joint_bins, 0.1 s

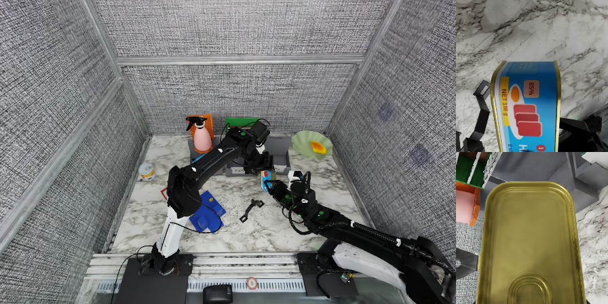R joints 40 54 20 11 5 69, 261 -111 161, 78 50 -38, -6 -54 -84, 53. L joints -46 121 125 -71 21 -41, 295 -88 213, -1 -50 -87, -16 -85 50, 69. Camera -156 56 856, 66 1 -75, -1 -100 -2

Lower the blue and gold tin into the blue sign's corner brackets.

127 128 127 129 126 127 33 128 128 128 128 128 128 190
